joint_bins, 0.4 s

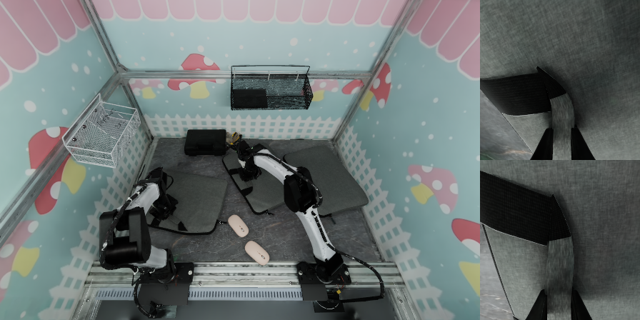R joints 35 140 124 -66 1 12, 418 -15 44, 12 7 -99, 39 -92 -2, 18. L joints 8 83 48 -54 0 -48, 221 338 48, 0 0 -100, 84 -55 0, 16. Camera -141 42 896, 63 -2 -78, 0 -100 2

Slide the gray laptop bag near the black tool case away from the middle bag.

137 122 117 133 128 122 0 154 120 122 127 128 154 0
